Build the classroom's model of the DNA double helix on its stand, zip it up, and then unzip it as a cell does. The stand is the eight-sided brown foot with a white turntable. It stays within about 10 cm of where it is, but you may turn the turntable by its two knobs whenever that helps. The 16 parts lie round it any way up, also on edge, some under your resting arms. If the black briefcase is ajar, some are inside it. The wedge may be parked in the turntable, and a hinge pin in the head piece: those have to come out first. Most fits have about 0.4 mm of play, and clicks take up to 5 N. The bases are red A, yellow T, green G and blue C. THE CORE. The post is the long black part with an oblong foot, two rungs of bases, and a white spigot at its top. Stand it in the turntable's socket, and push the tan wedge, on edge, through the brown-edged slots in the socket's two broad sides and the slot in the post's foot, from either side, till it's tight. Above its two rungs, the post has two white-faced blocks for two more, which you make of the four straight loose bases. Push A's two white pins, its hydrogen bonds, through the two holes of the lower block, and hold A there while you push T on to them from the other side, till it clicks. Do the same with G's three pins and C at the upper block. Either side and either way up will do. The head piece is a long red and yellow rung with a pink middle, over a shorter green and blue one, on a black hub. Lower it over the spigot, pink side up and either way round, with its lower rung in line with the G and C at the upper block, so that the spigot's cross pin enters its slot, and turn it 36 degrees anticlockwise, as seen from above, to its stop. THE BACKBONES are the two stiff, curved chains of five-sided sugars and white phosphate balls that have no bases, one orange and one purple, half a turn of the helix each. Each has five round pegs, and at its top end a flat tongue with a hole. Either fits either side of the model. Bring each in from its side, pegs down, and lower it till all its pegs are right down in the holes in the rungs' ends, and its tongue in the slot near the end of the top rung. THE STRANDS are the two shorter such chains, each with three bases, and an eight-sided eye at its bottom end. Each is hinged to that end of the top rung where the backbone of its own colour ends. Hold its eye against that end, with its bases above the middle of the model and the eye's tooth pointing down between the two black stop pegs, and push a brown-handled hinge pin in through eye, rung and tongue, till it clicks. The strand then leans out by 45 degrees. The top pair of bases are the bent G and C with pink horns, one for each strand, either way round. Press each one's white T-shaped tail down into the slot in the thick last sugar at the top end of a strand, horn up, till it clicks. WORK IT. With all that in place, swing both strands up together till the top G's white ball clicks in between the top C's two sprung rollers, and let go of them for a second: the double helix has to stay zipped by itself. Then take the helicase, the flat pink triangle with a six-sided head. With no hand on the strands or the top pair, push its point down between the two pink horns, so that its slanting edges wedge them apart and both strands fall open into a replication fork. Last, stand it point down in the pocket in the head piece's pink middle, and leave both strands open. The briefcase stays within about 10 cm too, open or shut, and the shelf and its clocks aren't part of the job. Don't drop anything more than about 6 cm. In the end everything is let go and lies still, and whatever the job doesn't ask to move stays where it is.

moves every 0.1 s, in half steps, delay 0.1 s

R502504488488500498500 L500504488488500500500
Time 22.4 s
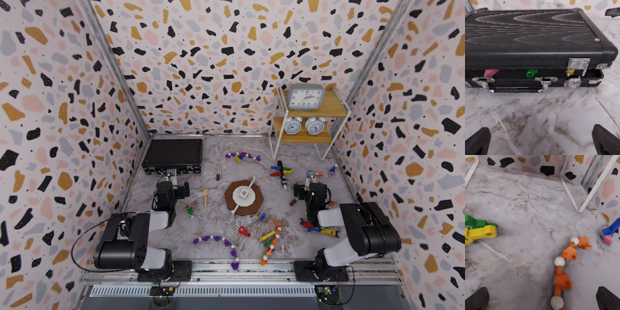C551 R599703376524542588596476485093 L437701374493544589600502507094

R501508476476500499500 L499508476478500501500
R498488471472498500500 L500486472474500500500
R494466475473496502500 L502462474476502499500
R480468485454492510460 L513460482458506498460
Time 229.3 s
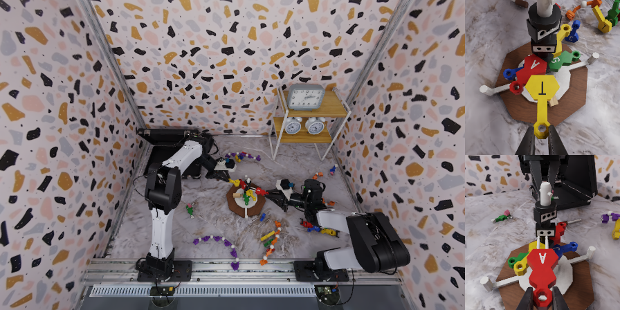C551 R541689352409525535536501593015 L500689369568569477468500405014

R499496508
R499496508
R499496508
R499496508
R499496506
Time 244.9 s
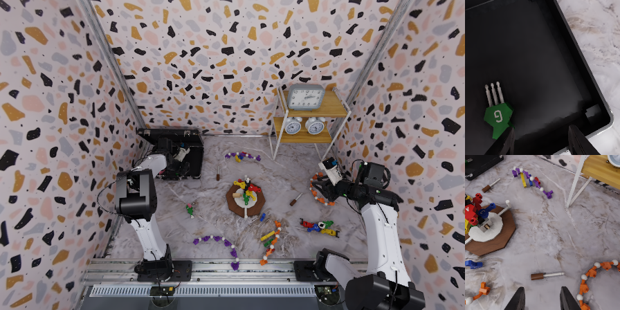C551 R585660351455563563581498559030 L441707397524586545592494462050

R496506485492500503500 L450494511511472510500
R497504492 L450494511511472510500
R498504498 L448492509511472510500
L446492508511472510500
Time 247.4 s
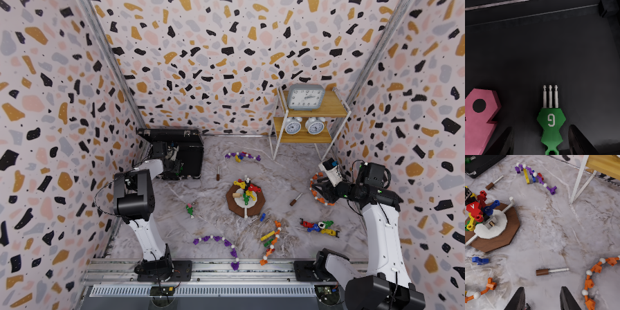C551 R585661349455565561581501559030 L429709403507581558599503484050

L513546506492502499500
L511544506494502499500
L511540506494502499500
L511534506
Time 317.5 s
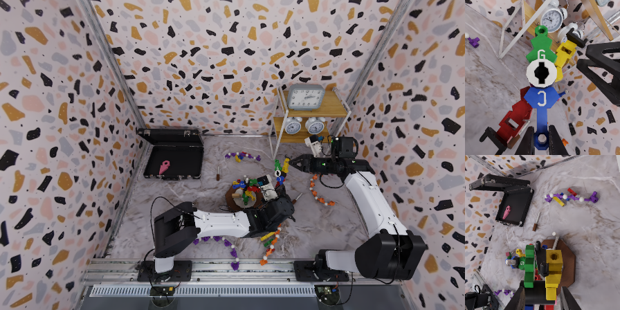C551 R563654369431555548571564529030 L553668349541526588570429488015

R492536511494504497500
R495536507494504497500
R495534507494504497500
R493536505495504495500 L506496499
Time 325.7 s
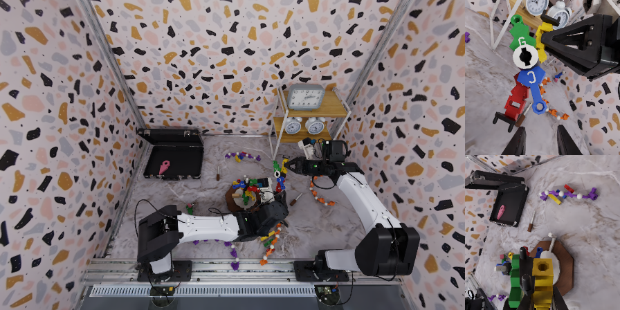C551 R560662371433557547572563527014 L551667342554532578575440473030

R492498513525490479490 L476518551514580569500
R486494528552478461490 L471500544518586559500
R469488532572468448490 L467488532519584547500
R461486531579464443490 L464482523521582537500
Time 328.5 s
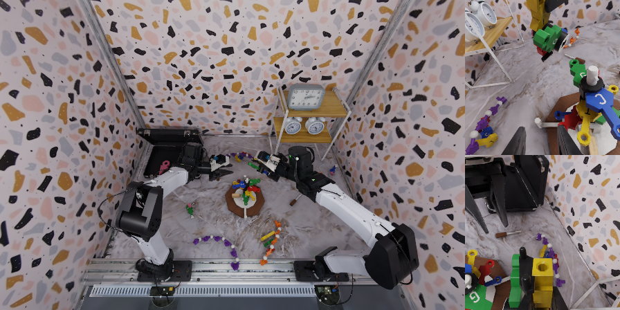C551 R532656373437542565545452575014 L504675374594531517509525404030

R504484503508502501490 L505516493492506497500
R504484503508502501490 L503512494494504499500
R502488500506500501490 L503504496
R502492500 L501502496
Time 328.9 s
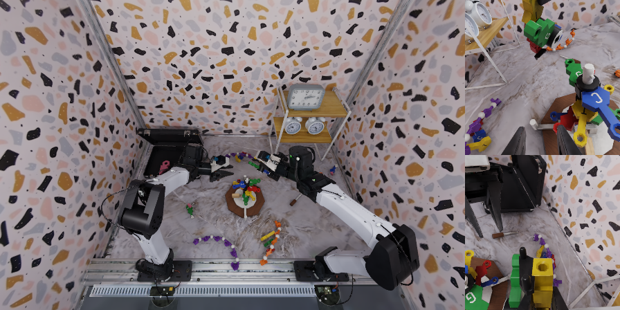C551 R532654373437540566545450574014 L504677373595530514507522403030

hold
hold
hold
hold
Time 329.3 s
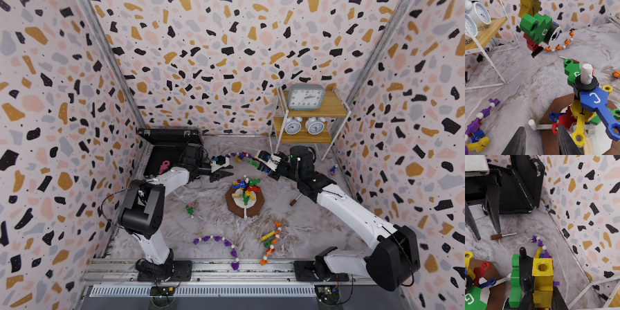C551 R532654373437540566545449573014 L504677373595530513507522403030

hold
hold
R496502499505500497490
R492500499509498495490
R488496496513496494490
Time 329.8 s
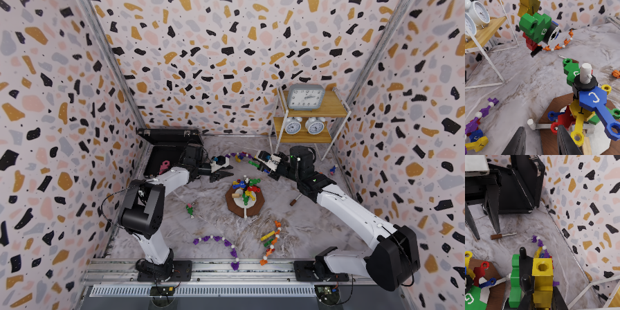C551 R532655373437540567544448573014 L504677373594530513506521402030

R484492496517494492490
R482488497520494491490
R482488497522494491490
R482488497522494491490
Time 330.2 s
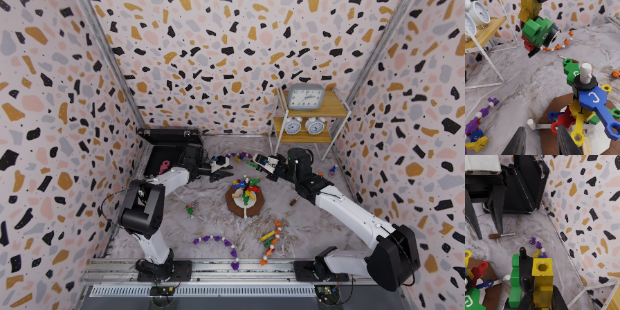C551 R529654372436538567540442571014 L504677373594530513506521402030

R484490496522496491490
R484490496522496491490
R482488495523496493490
R484488496523496493490
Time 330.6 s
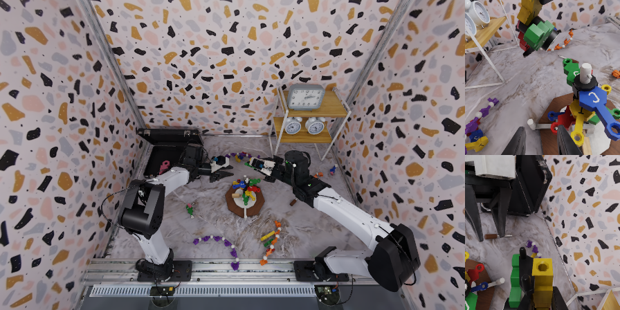C551 R527655371436534568534433566014 L504677373594530513506521402030

R484486496523496493490
R484484496523496491490
R484482496523496493490
R485484494523496493490
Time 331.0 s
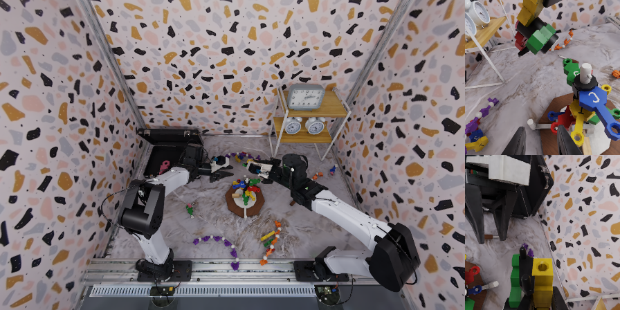C551 R524654370435531570529425560014 L504677373594530513506521402030

R485486494523496493490
R485486492523496491490
R483486491523496493490
R485486494523498493490
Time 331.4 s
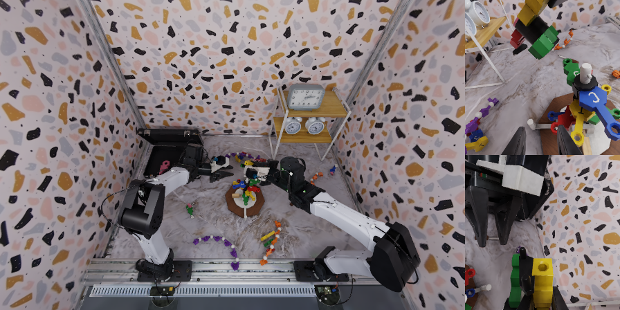C551 R522655368434527570524420554014 L504677373594530513506521402030

R485486494521498493490
R487486494521498493490
R489486492521498493490
R489490492521500495490
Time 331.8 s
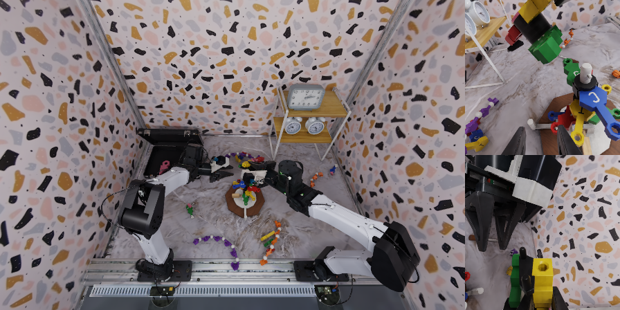C551 R519654367434523571519413546014 L504677373594530513507521402030

R487488490519500495490
R487484490521498495490
R489482492521498495490
R493476495527500494490
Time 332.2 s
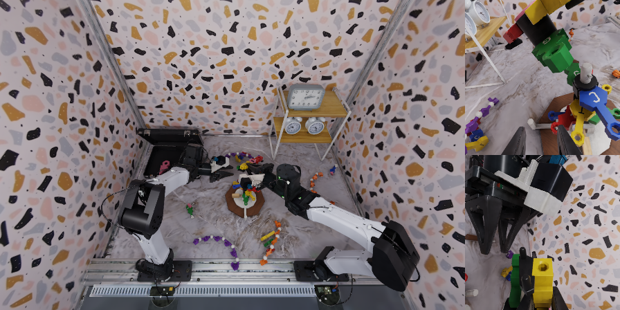C551 R517654365433520572515409539014 L504677373594530513507521402030

R492470497531504494490
R484466482544502490490
R477466466557502486490
R475486452555498484490
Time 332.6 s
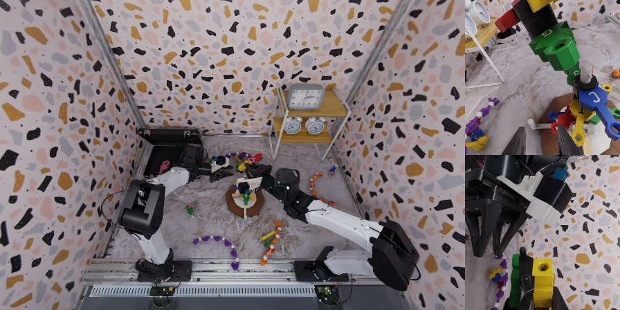C551 R515653362433513573510404527014 L504677373594530513507521403030

R477500448549498485490
R488512454540500488490
R496518461534500491490
R501506480523502495490
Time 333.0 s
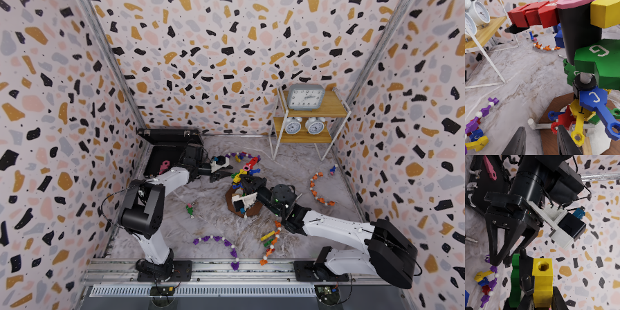C551 R511658353430506571499400507014 L504677373594530513507521403030

R501492494516504500490
R499482504510504503490
R497488504506502503490
R497496504
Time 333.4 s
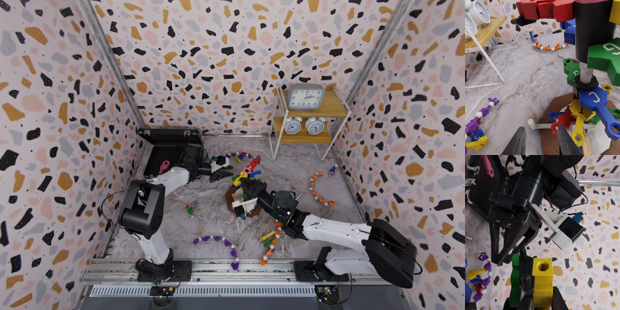C551 R512658351430501572498400499014 L504677373594530513507521403030

R498498502
hold
hold
R496502501
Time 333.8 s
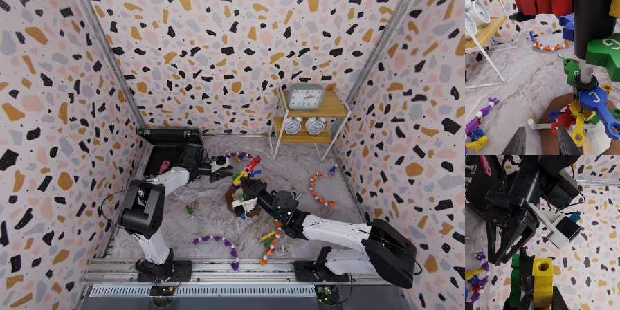C551 R512658351431500572498400498014 L504677373594530513507521403030

hold
hold
R500496500
R500496500
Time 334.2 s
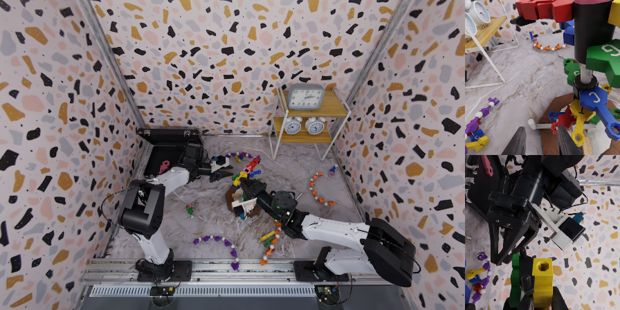C551 R511659351431501572497400499014 L504677373594530513507521403030

R500494500
R504500501
R508504501501500504490
R510508501
R510518499
R508528499496498501490
R508530501
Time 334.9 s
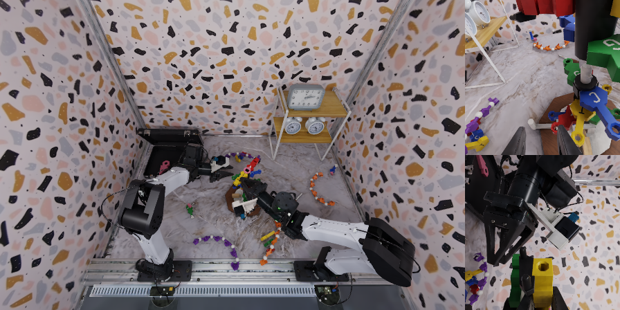C551 R512659351431498572500400497014 L504677373594530513507521403030

R508522501
R508518501
R508514501
R506514501
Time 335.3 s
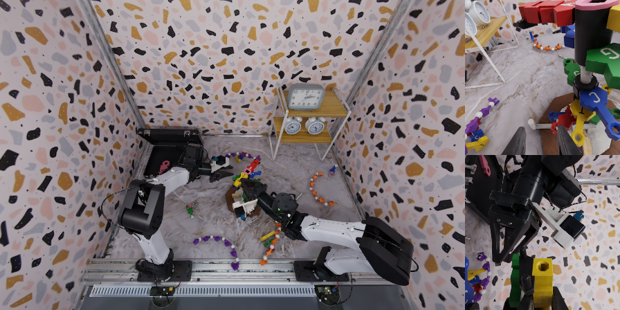C551 R512659351431498572500400497014 L504677373594530513507521403030

R506516501
R506516503
R506514503
R502510500
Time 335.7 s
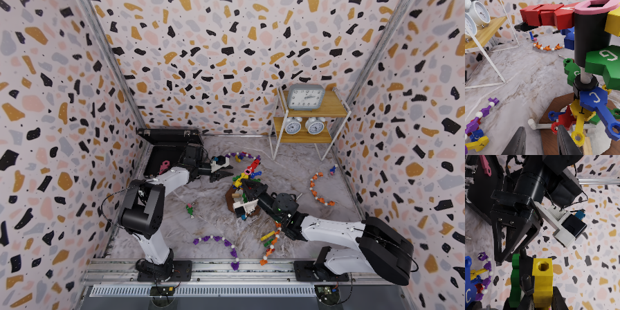C551 R513661351431499572500400498014 L504677373594530513507521403030

R500504500
R500502500
hold
hold
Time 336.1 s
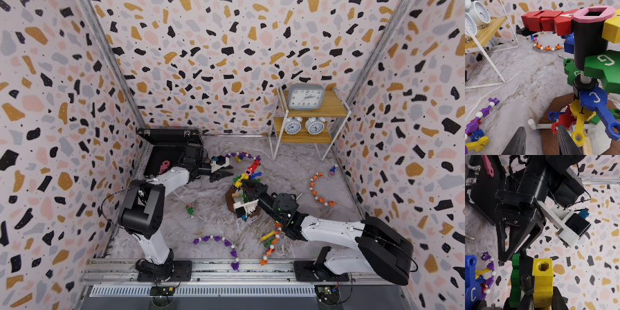C551 R513661351431499572500400499014 L504677373594530513507521403030

hold
R502502500
hold
R502504502
R502506502
R502508502
R500508500500500498490
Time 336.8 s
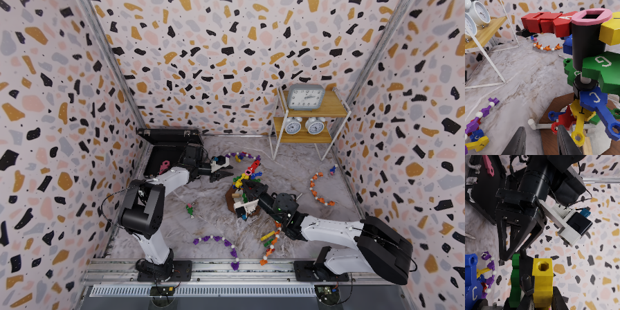C551 R513662351431500572500400499014 L504677373594530513507521403030

R500506500
R498506500500500498490
R498506500
R500508500
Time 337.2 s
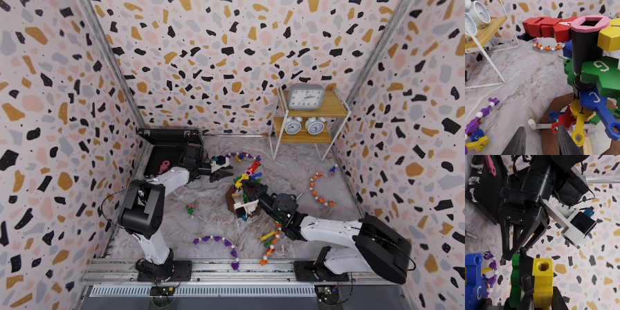C551 R513663351431500572500400500014 L504677373594530513507521403030

R500504498
R500504498
hold
hold
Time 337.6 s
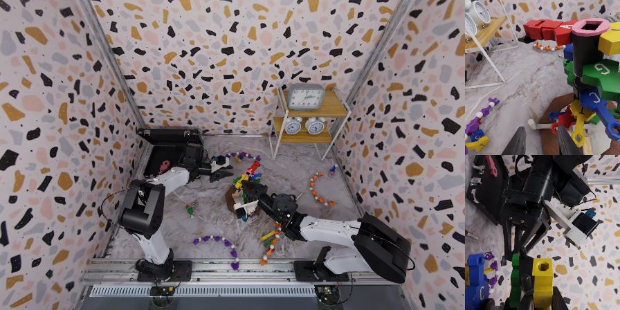C551 R513664351430501572499400500014 L504677373594530513507521403030

hold
R500516500497500495490
R500526500495500495490
R500534500495500495490
R502530500495500495490
R502522500
R502524500
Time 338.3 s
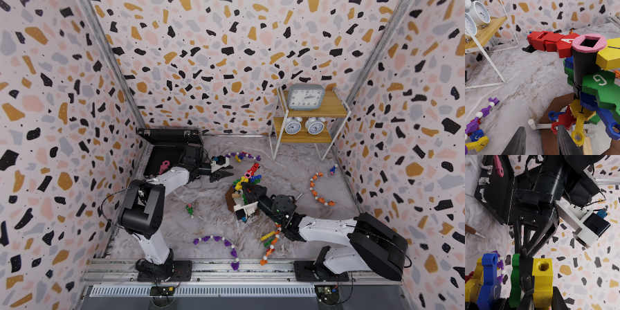C551 R513667351431503572497400501014 L504677373594530513507521403030

R500522500
R500526500
R502528500495500495490
R502534498495500493490
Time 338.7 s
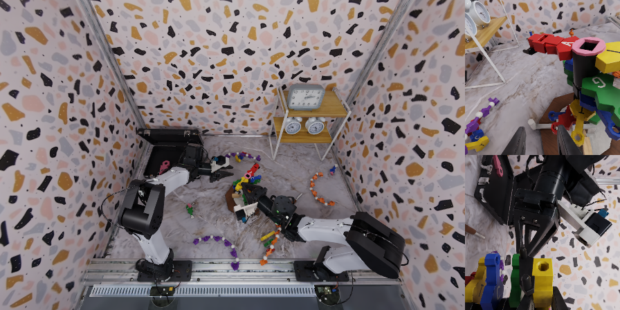C551 R513668351430501572498400500014 L504677373594530513507521403030

R502532498493500493490
R502532500493500493490
R500532500491500491490
R500532500491500491490
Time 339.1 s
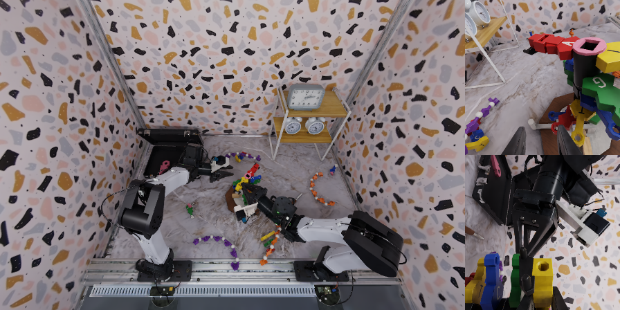C551 R513668351430500572500400500014 L504677373594530513507521403030

R502532500491500491490
R502532500491500491490
R502532500491500491490
R502532500491502491490
R502532500491502491490
R502530500491500491490
R500530500491500491490
R500526500493500493490
R500526500493500493490
R500526500493500493490
R500524500493500493490
R500524500493500493490
R500524500493500493490
R500524500495500493490
R500524500493500493490
R500524500495500493490
R500524500493500493490
R500524500493500493490
R492512487497484495490
R483502475500468498490
R486502470500456498490
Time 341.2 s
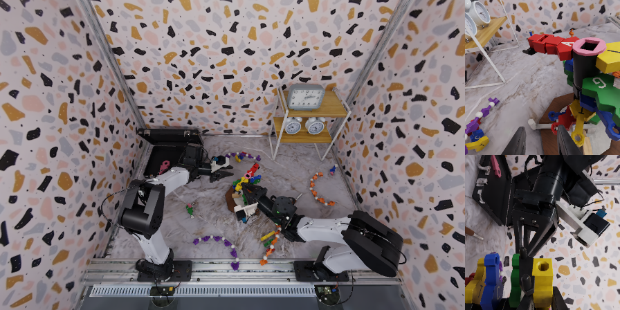C551 R513668351429500570499400499014 L504677373594530513507521403030

R489502464498448498490
R492502460498444498490
R496502459498444498490
R498502459500444500490
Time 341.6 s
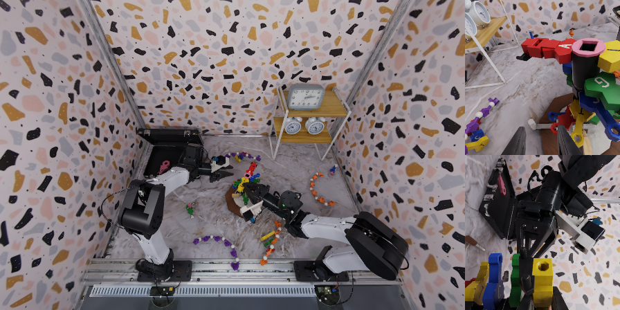C551 R515668350416501555499400500014 L504677373594530513507521403030

R500502460500444500490
R503502466500446500490
R504500474500450500490
R505502480498456500490
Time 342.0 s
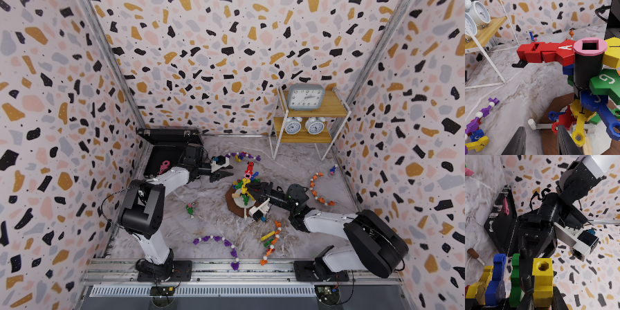C551 R517668349408501539499400499014 L504677373594530513507521403030

R504502484498464500490
R506502489498470500490
R502502488498478500490
R503502492498480500490
